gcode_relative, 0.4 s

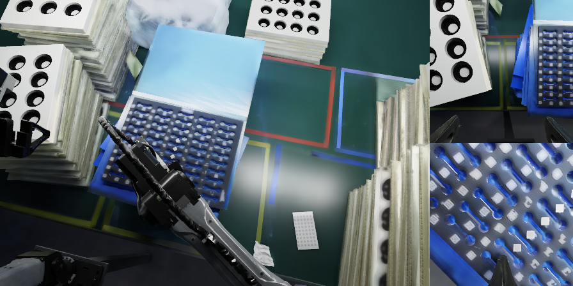R 268 90 301, 28 28 -92, 71 -70 1, 0. L 275 354 455, 47 -2 -88, -1 -100 2, 93. Camera 152 -64 943, 35 8 -93, 22 -97 0

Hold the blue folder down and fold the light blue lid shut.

T1 G91 G1 X26.1 Y-38.2 Z19.8 A8.3 B2.9 C-2.6 S2.0
